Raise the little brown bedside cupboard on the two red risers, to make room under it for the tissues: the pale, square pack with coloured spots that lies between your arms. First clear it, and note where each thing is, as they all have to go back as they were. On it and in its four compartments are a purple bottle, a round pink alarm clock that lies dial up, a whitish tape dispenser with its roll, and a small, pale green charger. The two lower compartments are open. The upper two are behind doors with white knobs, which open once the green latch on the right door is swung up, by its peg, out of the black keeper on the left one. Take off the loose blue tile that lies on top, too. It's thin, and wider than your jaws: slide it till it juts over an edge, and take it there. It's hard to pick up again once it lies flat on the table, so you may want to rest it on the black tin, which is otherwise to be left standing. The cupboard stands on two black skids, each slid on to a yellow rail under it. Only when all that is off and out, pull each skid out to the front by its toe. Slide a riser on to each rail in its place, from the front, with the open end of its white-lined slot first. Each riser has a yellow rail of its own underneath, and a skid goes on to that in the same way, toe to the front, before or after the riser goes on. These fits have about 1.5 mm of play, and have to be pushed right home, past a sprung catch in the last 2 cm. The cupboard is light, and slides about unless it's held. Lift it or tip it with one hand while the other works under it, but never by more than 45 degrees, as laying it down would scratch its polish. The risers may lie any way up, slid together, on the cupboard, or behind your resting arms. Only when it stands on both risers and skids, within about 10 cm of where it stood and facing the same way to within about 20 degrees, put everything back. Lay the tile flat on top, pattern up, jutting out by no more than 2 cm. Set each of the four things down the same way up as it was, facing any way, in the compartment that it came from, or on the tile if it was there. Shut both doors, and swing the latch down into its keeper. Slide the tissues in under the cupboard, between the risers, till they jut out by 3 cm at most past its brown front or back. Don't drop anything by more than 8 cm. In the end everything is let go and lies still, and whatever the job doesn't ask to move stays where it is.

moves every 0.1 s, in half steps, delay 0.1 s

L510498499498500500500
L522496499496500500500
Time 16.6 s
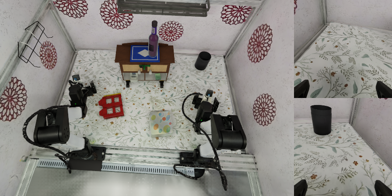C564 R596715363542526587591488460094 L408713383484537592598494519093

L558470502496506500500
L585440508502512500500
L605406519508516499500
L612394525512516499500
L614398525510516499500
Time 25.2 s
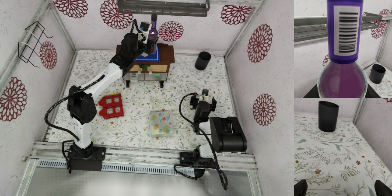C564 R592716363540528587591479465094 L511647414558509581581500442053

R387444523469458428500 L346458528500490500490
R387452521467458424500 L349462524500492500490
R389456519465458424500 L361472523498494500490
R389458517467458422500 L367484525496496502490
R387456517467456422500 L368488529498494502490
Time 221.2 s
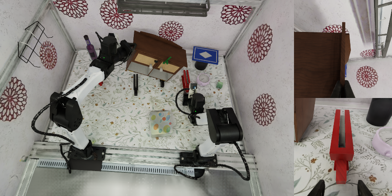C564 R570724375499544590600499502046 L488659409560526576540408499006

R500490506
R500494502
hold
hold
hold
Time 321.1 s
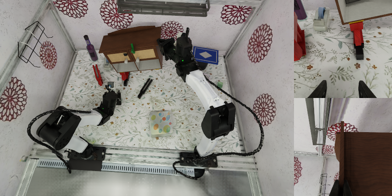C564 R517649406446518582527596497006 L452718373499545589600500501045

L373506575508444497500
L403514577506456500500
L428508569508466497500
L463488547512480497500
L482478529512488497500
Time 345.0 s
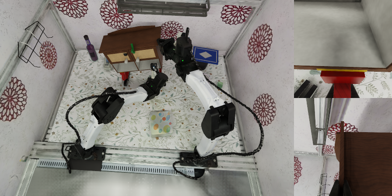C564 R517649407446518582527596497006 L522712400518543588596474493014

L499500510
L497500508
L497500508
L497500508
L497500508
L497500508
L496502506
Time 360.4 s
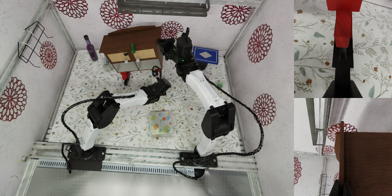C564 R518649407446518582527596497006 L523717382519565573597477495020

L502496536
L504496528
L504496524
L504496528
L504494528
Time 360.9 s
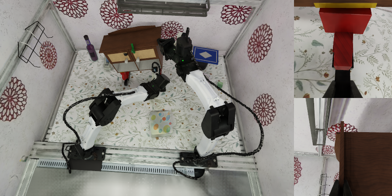C564 R518649407446518582527596497006 L523718389520565573597476494020

L503496520
L503494518
L503494520
L503496520
L503494518
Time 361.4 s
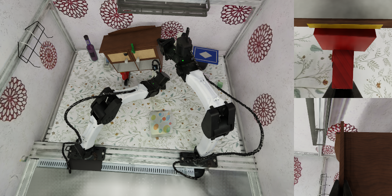C564 R518649407446518582527596497006 L523718392520565573597476494020

L503494514
L503496514
L501496514
L501496514
L501496514
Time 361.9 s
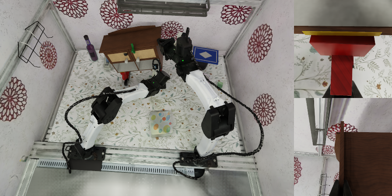C564 R518649407446518582527596497006 L523718393520565573597477494020

L501496514
L503496514
L503496512
L501496510
L501498508
L500498506
L498498506
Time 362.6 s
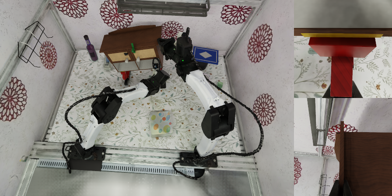C564 R518649407447517583528596498006 L524718394522565572597477492020

R498504498 L498498504
R498504498 L498496504
R498504498 L498498504502498498526
R498504498 L498498504502498498526
L500500498500498500516
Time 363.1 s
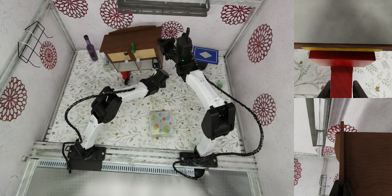C564 R518649407447518583527596496006 L523717396522564574596475492037

L509506481
L511510477496504504500
L509510479496504504500
L507510482496502504500
L501510486
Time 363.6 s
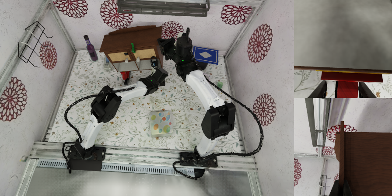C564 R518650407447518583527596496006 L523716397523563574596474493045

L495508492
L494506498
L494504500
L496502500
L495494492
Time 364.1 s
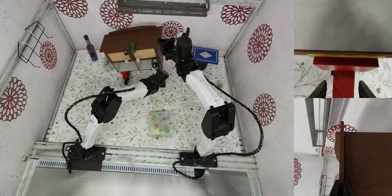C564 R518650407447518583527596496006 L523717396522564573597476493045

L493488484
L482474463
L470456446
L454438445506502494500
L443422460511504487500
L428440475511502487500
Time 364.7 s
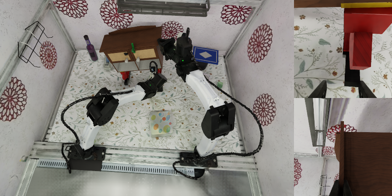C564 R518650407447518583527596496006 L517718387520567571597479493045

L421462487509502489500
L430476499507502491500
R506496500502498504496 L438482498506504494500
R510494497505496510496 L447480493504504494500
R524500496505496516496 L470474496505504492500
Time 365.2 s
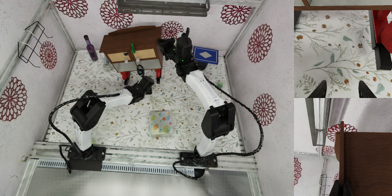C564 R518650407446517583526596497006 L501717383518567572598479495045

R538504494507498518496 L488468501505504492500
R544506493507498520496 L504466506507506489500
R544506493507498520496 L506470504505506492500
R544506493507498520496 L504470504505506492500
R544508493507498520496 L502472504505504492500
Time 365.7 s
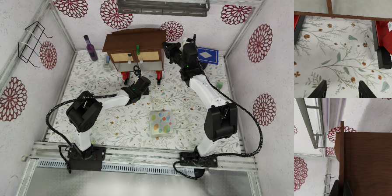C564 R525655406445511583517599498006 L498717382518567572598479495045

R544508493507498520496 L502474504506504494500
R542508493507498520496 L502482502504502496500
R528496494507498516496 L502494500
R524496494507498514496
R522496495505500512496 L498504498
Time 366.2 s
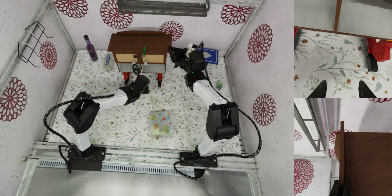C564 R533661406444505583508600499006 L498713383522564574597475492045

R522498495505500512496
R520496497505500512496
R516496497503500510496
R514496499503500508496
R512498501502500506496
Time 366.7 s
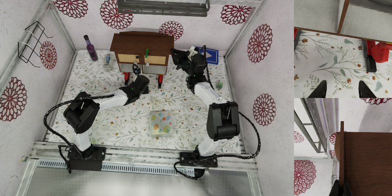C564 R536664405444503583504600499006 L498713383522564573597476492045

R514502501500500506496
R514504503
R512504503
R508502503
R506500504
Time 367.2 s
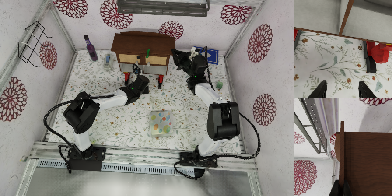C564 R538665405444502583502600499006 L498713383522564573597476492045

R506500504500500504540
R506500504500500504540
R506506504498502502532
R509526507490504499507
R509530509488506497500
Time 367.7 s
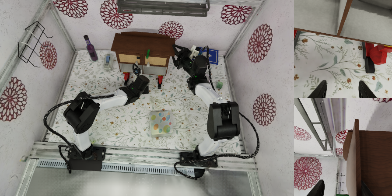C564 R537661404442496582499600504049 L498713383522564573597476492045

R507532510488506497500
R507532510488504497500
R507528508488504497500
R505528508490504497500
R502526506490502497500
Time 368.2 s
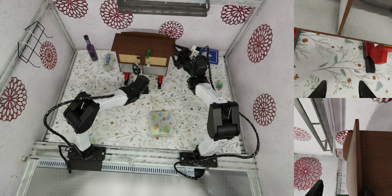C564 R537661404442497582499600503051 L498713383522565573597476492045

R502522506492502497500
R502516504494502498500
R500510504
R500506502
hold
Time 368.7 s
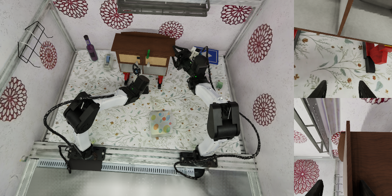C564 R538664404443500582500600500051 L498713383522565573597476492045

hold
hold
R504502496 L477492512512502499540
R507502489 L453484523524506498540
R518504473 L410482532534506502527
R527504456 L388474539542506503507
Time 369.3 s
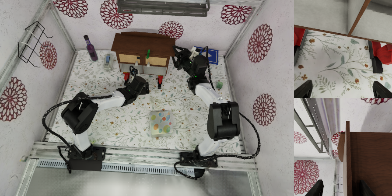C564 R538664404444501583500600499051 L491715383520563575597478493086

R536502440 L380470540546508503500
R538490433 L380468538548512503500
R521486449506496500500 L387464546550512505500
R506490468506494500500 L391460551555512506500
R497496482504494500500 L405462572559512510500
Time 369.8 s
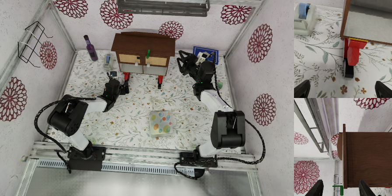C564 R546664396446501584500600499051 L459718389512548587599485494091

R495504486 L414472588561512514500
R495504488 L425498605555510516500
R497506488 L431506615555508518500
R497502490 L453498607547508513500
R499496492 L466492590539506509500
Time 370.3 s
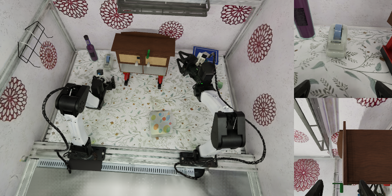C564 R545665395444501583500600499051 L435725406505528596600495496091

R500490494 L493482551528508506500
R502492498 L510480527520510505500
L519486511512512503500
L518490507508510501500
R500506502 L516496507506510502500
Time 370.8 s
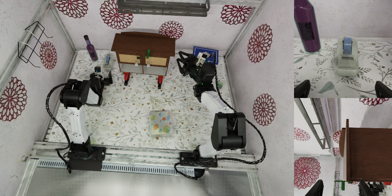C564 R545663394444500583500600501051 L431724414504518598600499496091

R500506502 L514496507506508502500
R500506502 L512498507506508502500
R500504502 L510502503504506502500
R500504502 L506502502
R500504502
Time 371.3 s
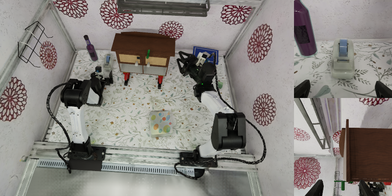C564 R545664394444500583500600501051 L432724415508515599600500492091

R500504502
R500504500
R500504500
R500504500
hold
R500504500
R498504500
hold
L499510510498502500500
L497516522496504500500
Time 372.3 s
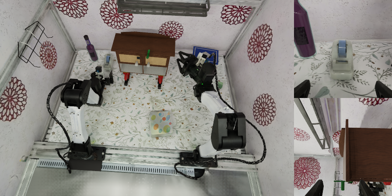C564 R545664394444500583500600500051 L433723415508514599600500491091

L497524542494504500500
L498528554492504501500
L502530560492502501500
L506532560492502501500
L505528548494502500500
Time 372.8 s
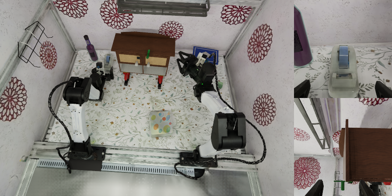C564 R545664394444500583500600500051 L432724424510512599600500490091

L504522538
L503518520494502500500
L503514508
L502514500
L502516498494500500500
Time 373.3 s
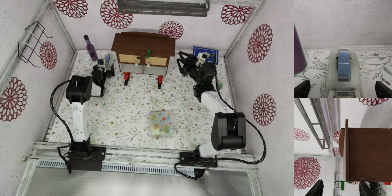C564 R545664394444500583500600500051 L433726432510512599599500490091

L502516498
L502514498
L502512498
L502508498
L500504498
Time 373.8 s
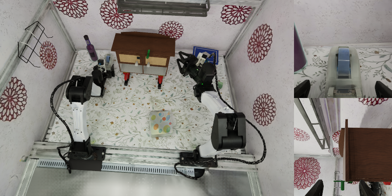C564 R545664394444500583500600500051 L433727432510514599599500490091

hold
hold
hold
L500500500500500500460
L500500500500500500460
L502500500500500500473
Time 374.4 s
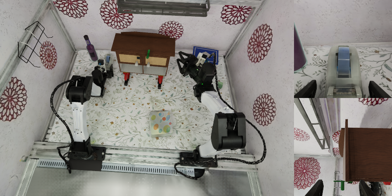C564 R545664394444500583500600500051 L433728432510514598599500490063

L500502500500500500493
L500502500
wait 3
L500496498498500500500
L500492498496500500500
L500468498
L500446498
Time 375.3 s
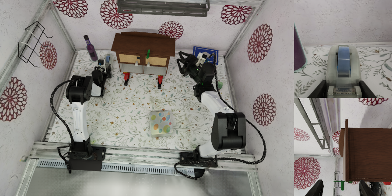C564 R545664394444500583500600500051 L433728432510515598599500490046

L500430498
L498416498504500500500
L498430498506500500500
L500456496
L500474494
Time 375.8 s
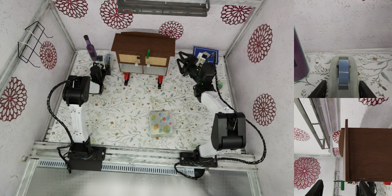C564 R545664394444500583500600500051 L433720433510515598599500490046

L500476494
L500472496
L502470496
L500470498
L500474500
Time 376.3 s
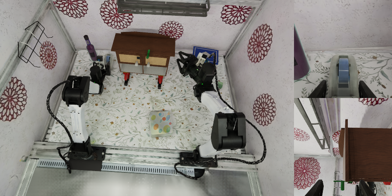C564 R545664394444500583500600500051 L433719432510517598599500490046

L500486500
hold
hold
hold
L500502500500500500540
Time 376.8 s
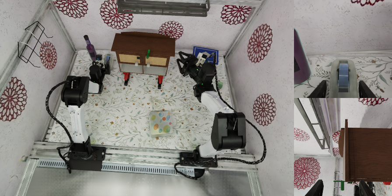C564 R545664394444500583500600500051 L433717432510515598599500490046

L500502500500500500540
L500502500500500500528
L500502500500500500507
hold
hold
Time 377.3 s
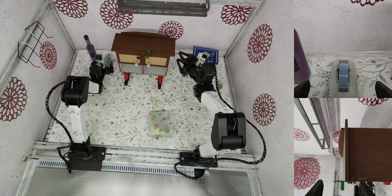C564 R545664394444500583500600500051 L433717432510515598599500490091

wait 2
L500498494502500500500
L499496488504500500500
L498500472506500500500
L497496460510500499500
L495494450510500499500
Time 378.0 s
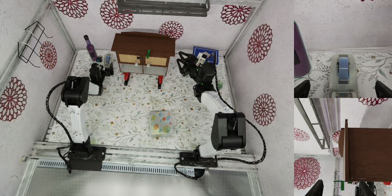C564 R545664394444500583500600500051 L433720429510517598599500490091

L495486448512500499500
L496474466514500499500
L496472474514500499500
L497476478512500499500
L496484474510500499500
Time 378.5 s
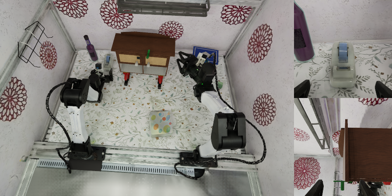C564 R545664394444500583500600500051 L432723419510516598599500490091

L497486478508500499500
L495482486508500499500
L495482492508500499500
L495484492506500500500
L495490490
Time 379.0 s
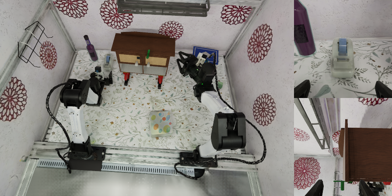C564 R545664394444500583500600500051 L432724415510516598599500490091

L495494490502500500500
L495494492
L496490496
L494486498
L494486502
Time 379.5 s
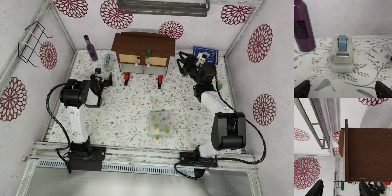C564 R545664394444500583500600500051 L432726413510517598599500490091

L494486502
L494486502
L494486502
L494488502
L498490502
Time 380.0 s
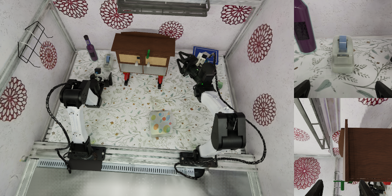C564 R545664394444500583500600500051 L432725413510516598599500490091

L500494502
hold
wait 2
L501500508
L501502518
L504510536498502500500
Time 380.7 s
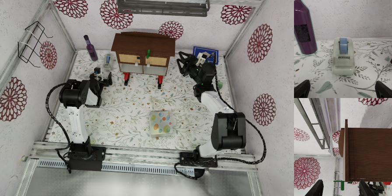C564 R545664394444500583500600500051 L431724413510514598599500490091

L505522552494504500500
L508540560490504501500
L506564558484502501500
L506574556482502501500
L506568556484502501500
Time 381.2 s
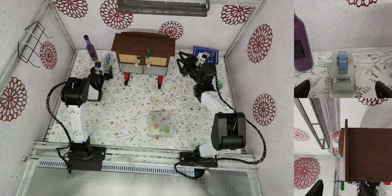C564 R545664394444500583500600500051 L432720424512509599599500488091

L505556546488502501500
L502550536490502501500
L501550518488502501500
L501550508488500501500
L500550502488500501500
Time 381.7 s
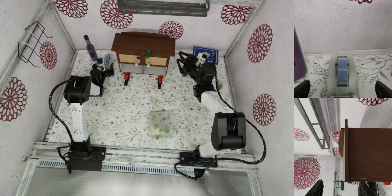C564 R545664394444500583500600500051 L433722432513509599599500487091

L500548502488500501500
L500548502488500501500
L500548502488500501500
L498542500490500501500
L500526500492500501500
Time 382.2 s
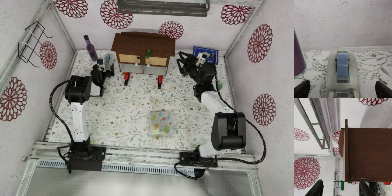C564 R545664394444500583500600500051 L433726432513512598599500487091

L500508502
L498496504
L498494502
hold
hold
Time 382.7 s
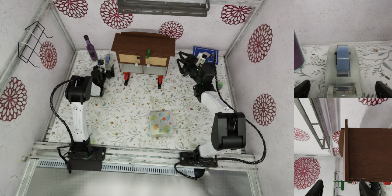C564 R545664394444500583500600500051 L433728432513515598599499487091

hold
L500498500502500500460
L500498500502500500460
L500498500502500500473
L500498500500500500493
hold
